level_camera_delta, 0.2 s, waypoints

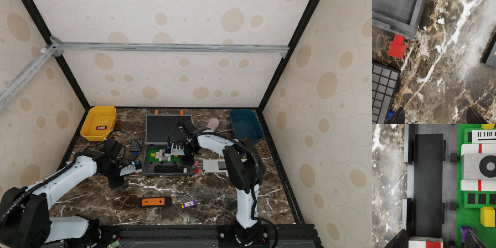R -14 818 441, -45 89 -6, -4 5 100, 63. L -259 799 338, 23 97 9, 36 0 -93, 62. Camera 875, 2 76 65, 100 -2 0

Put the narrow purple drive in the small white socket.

R523481430503489509488 L500500500500500500499
